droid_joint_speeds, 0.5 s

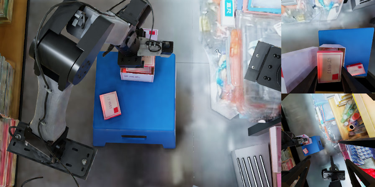R joints 15 78 100 -85 7 14, 277 -175 783, 46 0 -89, -1 -100 0, 92. L joints -13 120 55 -14 13 60, 335 124 388, 12 -24 -96, -96 -28 -5, 54. Camera -9 0 1459, 22 7 -97, 34 -94 1

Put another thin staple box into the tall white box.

[0.00, 0.00, 0.00, 0.00, 0.00, 0.00, 0.00, 0.00, 0.13, -0.01, 0.07, -0.01, -0.02, 0.56]
